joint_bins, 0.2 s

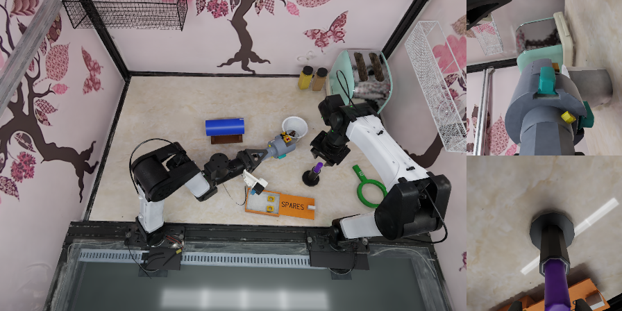R joints 15 83 69 -75 -1 55, 238 -247 146, 1 1 -100, -68 -74 -2, 34. L joints -50 111 29 79 10 98, 264 -56 118, 50 -86 -7, 9 14 -99, 34. Camera -130 20 875, 46 3 -89, 3 -100 -2

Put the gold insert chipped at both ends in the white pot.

130 135 147 121 126 107 93 128 128 128 128 128 128 0
